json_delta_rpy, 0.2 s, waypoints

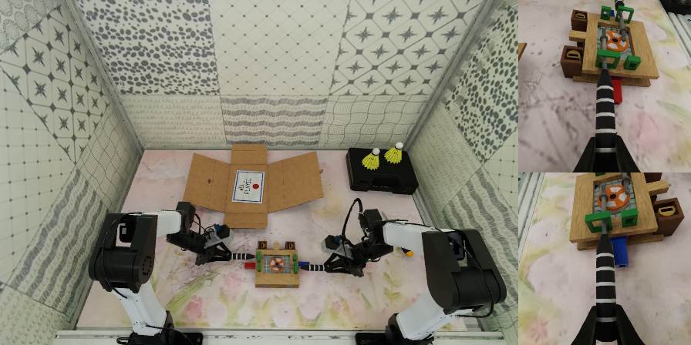R 208 -161 44, -12 74 -66, 98 -2 -20, 18. L 244 155 45, -11 -80 -58, -98 1 18, 18. Camera -109 49 882, 64 1 -77, 0 -100 0

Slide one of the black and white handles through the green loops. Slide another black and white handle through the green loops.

{"right": {"position": {"x": 8.4, "y": 13.0, "z": 1.2}, "rotation": {"roll": 0.5, "pitch": -9.7, "yaw": -0.9}, "grip": 0.00}, "left": {"position": {"x": 8.1, "y": -13.0, "z": 2.2}, "rotation": {"roll": -0.6, "pitch": -9.6, "yaw": 0.5}, "grip": 0.00}}
